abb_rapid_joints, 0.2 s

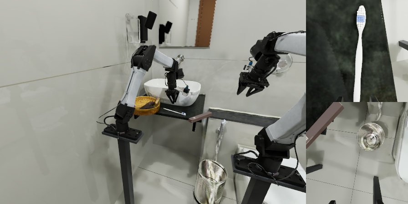R joints 14 63 70 -72 -7 8, 228 -230 225, 37 22 -90, 17 -97 -17, 39. L joints -22 118 96 -66 9 80, 360 131 80, -2 -16 -99, -97 23 -1, 28. Camera -502 -73 429, 86 36 -38, 39 -92 0
T_ROB_R: MoveAbsJ [14.1,63.5,69.6,-71.6,-7.0,7.5], vmax, fine, tool0;
T_ROB_R: g_MoveTo 39.3;
T_ROB_L: MoveAbsJ [-22.3,117.7,95.6,-65.7,9.3,80.3], vmax, fine, tool0;
T_ROB_L: g_MoveTo 27.6;

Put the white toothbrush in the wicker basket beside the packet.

T_ROB_R: g_MoveTo 39.9;
T_ROB_L: MoveAbsJ [-22.6,118.6,97.7,-68.1,9.7,82.0], vmax, fine, tool0;
